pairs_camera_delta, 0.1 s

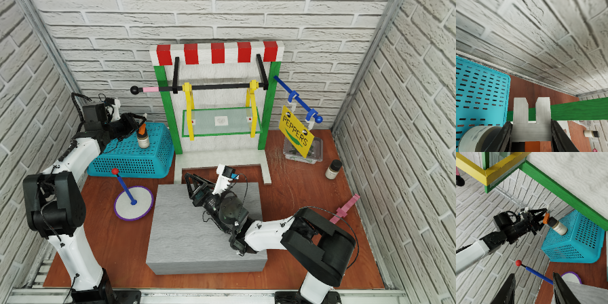R -110 79 775, -65 -67 37, 34 17 92, 38. L -332 -113 950, 45 -33 83, 71 -42 -56, 37. Camera 903, 1 -62 -78

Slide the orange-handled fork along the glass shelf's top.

R: position x=+2 y=-13 z=+2 rotation rx=-5.1 ry=-4.8 rz=+7.6 grip=-1 | L: position x=+35 y=-5 z=-40 rotation rx=+5.6 ry=+6.7 rz=-7.1 grip=-37
